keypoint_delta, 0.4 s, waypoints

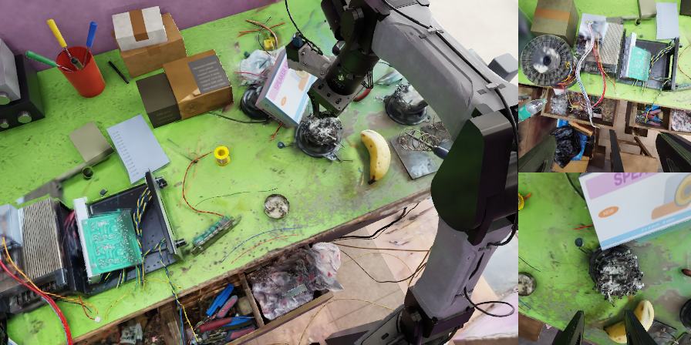R 126 561 424, -16 98 12, 64 1 77, 39. L -294 386 -9, -29 86 43, 84 1 54, 92. Camera 701, 0 89 45, 100 0 0

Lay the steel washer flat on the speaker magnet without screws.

R403528509560507465508501499 L500500500500500500500500500
